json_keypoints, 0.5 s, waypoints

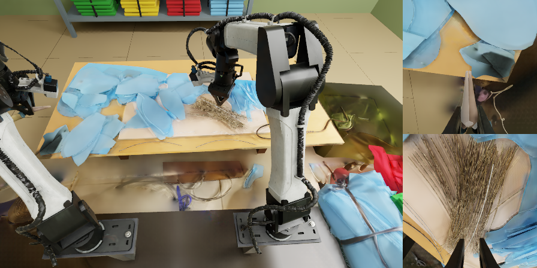R 404 -127 74, 1 0 -100, 89 -46 1, 18. L 347 460 115, -1 -1 -100, -98 -19 1, 19. Camera -108 -19 586, 59 -5 -81, -6 -100 2
{"right": {"points": [402.2, -127.2, 193.7, 387.0, -118.7, 73.5, 420.4, -136.0, 73.9]}, "left": {"points": [347.7, 460.6, 235.4, 327.7, 455.9, 115.6, 365.9, 463.3, 115.2]}}

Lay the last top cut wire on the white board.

{"right": {"points": [416.4, -133.1, 180.8, 400.0, -122.6, 60.9, 430.3, -145.5, 60.7]}, "left": {"points": [347.6, 460.5, 235.1, 336.7, 457.4, 115.2, 356.3, 461.3, 115.0]}}
